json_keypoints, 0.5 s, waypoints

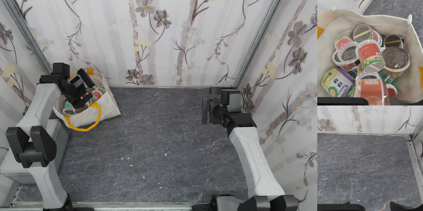R 336 -303 230, 75 1 -67, 2 -100 1, 74. L 483 326 182, 51 -19 -84, -74 -59 -32, 73. Camera -122 -46 895, 62 -3 -78, -2 -100 2
{"right": {"points": [247.0, -303.6, 310.4, 335.6, -256.2, 229.8, 337.3, -349.7, 231.0]}, "left": {"points": [421.6, 348.1, 283.1, 448.1, 298.0, 167.7, 516.9, 353.1, 196.9]}}

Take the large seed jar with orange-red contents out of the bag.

{"right": {"points": [247.0, -303.6, 310.4, 335.5, -256.2, 229.8, 337.2, -349.7, 230.9]}, "left": {"points": [433.5, 364.3, 227.6, 460.5, 314.3, 112.1, 529.2, 369.4, 141.7]}}
